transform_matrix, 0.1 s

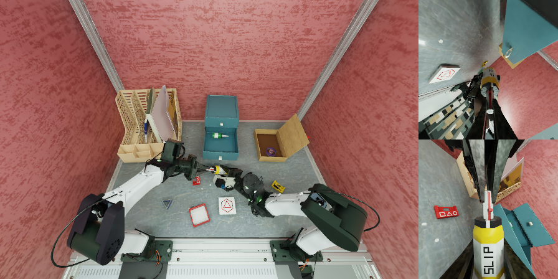R 304 -2 128, 71 68 -20, 54 -34 76, 38. L 291 64 166, 13 -88 -46, 74 -22 64, 13. Camera -47 59 799, 63 -1 -78, 0 -100 1
right matrix: -0.449 0.545 0.708 0.304 0.650 -0.344 0.677 -0.002 0.613 0.765 -0.200 0.128; gripper: 0.038
left matrix: 0.663 0.737 0.134 0.291 0.422 -0.220 -0.880 0.064 -0.618 0.640 -0.457 0.166; gripper: 0.013

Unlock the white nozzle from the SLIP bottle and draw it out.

right matrix: -0.427 0.552 0.716 0.304 0.667 -0.342 0.662 -0.006 0.610 0.760 -0.222 0.122; gripper: 0.000
left matrix: 0.652 0.746 0.137 0.286 0.432 -0.217 -0.875 0.076 -0.623 0.630 -0.464 0.169; gripper: 0.000
